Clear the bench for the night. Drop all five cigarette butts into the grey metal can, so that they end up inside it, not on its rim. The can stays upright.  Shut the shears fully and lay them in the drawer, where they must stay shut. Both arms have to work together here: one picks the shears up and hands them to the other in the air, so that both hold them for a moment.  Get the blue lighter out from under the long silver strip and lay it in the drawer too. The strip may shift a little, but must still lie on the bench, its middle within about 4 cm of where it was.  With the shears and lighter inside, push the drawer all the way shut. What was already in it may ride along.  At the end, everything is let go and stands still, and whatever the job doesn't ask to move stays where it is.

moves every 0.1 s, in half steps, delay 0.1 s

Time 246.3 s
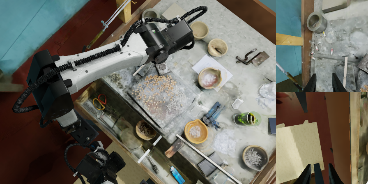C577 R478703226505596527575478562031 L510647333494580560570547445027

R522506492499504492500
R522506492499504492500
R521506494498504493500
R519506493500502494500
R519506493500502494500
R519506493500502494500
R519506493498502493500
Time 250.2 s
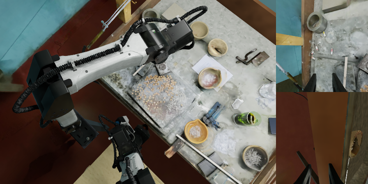C577 R510706258536578551555438556030 L510647333494580560570547445027

R557462550530518480500
R556458552531520482500
R556456552533522483500
R554456551531522485500
R554456551531522485500
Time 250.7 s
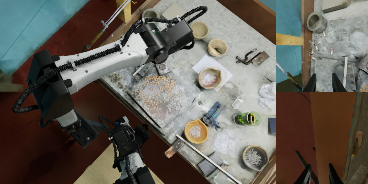C577 R510707257536578551553438558030 L510647333494580560570547445028

R554456551533522486500
R556456552533522486500
R554456551533522486500
R554456551531524485500
R554456551531524485500
R534462531525518489500 L505524512491498498500
R514468509516512493500 L512546523483498496500
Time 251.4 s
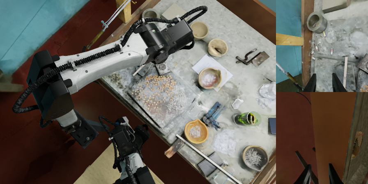C577 R510707257536578551552438558030 L510647333493580560570547446027

R493476489509506495500 L517568533474500494500
R492478485507506495500 L525568523474502494500
R486470467499506504500 L533574526469506490495
R485466453490508515500 L538572532468508486495
R486464449487508518500 L539570538469508484500
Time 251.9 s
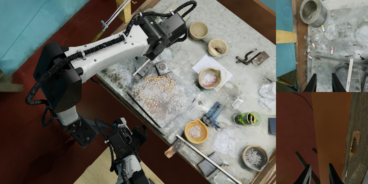C577 R507704255536577553554437555031 L506657338490588547572538443023

R488464440481512526500 L531578534465508486500
R496468434477514528500 L530574523462510486500
R499468433474514528500 L530568517465510486500
R502482444478512520500 L528550510472510490500
R504488446477510518500 L524546502475510489500
